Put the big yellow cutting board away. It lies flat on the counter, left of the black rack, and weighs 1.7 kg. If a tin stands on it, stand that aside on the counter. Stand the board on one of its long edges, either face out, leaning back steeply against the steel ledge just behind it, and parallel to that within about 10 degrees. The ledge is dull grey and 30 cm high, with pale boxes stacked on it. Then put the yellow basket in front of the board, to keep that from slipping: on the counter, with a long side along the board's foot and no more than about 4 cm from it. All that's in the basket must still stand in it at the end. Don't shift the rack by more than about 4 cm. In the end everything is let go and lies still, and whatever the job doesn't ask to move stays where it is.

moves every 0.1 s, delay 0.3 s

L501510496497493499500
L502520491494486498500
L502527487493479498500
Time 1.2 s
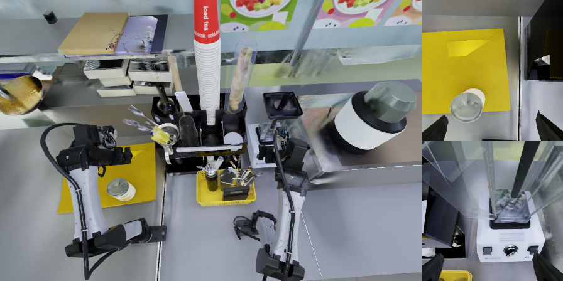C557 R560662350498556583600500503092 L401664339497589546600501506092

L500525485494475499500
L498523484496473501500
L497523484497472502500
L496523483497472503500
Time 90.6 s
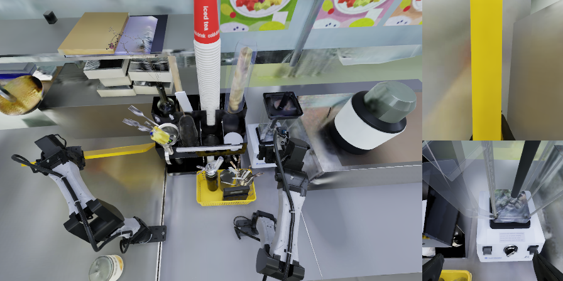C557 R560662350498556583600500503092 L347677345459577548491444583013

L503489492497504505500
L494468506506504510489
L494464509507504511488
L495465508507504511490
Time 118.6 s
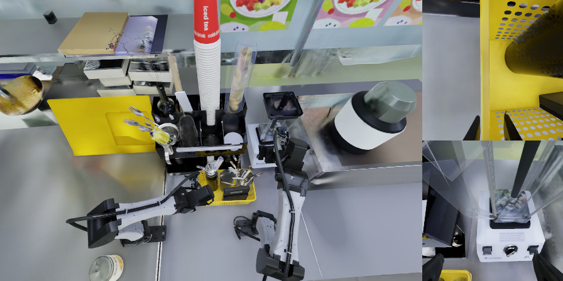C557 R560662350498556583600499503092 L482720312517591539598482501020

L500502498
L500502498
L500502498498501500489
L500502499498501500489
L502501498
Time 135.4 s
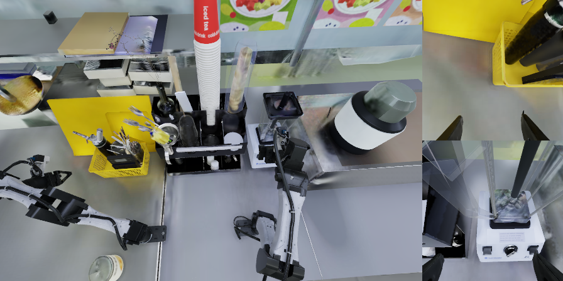C557 R560662350498556583600499503092 L326694332522574563595469503060

hold
hold
hold
hold
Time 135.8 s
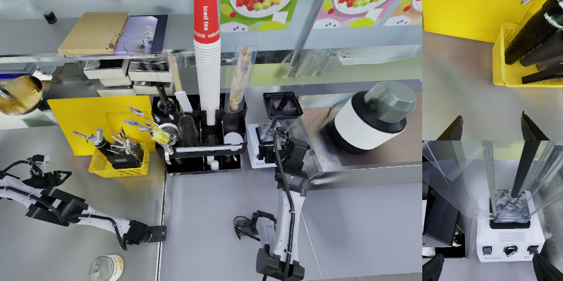C557 R560662350498556583600499503092 L326694332522574563595470503060

hold
hold
hold
hold
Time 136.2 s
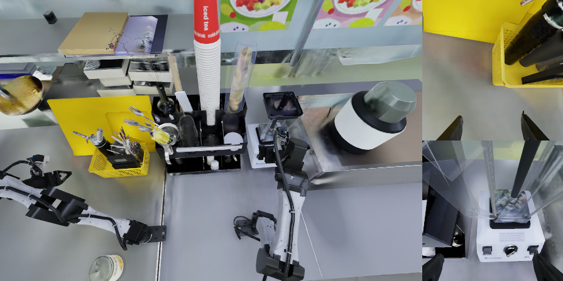C557 R560662350498556583600499503092 L326694332522574563595469503060

hold
hold
hold
hold
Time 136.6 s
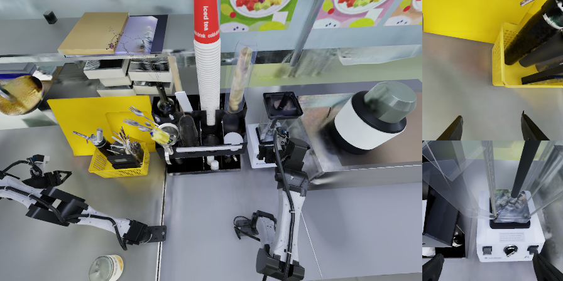C557 R560662350498556583600499503092 L326694332522574564595469503060

done
